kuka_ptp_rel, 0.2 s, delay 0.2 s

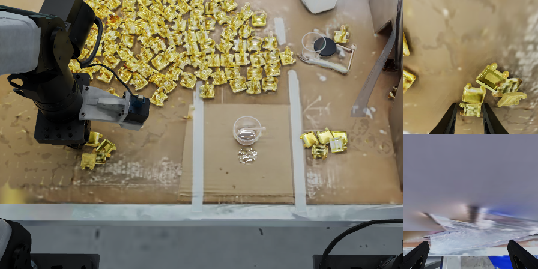R joints -97 93 82 -87 -55 -103, 105 -529 241, 83 -3 -56, -1 -100 4, 95. L joints -14 90 42 -41 0 77, 224 193 13, 1 -1 -100, -100 1 -1, 34. Camera -114 0 721, 43 1 -90, 1 -100 -1

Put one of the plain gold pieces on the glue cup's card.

L: PTP_REL {A1 0.06, A2 -0.26, A3 0.36, A4 -0.46, A5 0.10, A6 0.24}
L: GRIP(9.6)
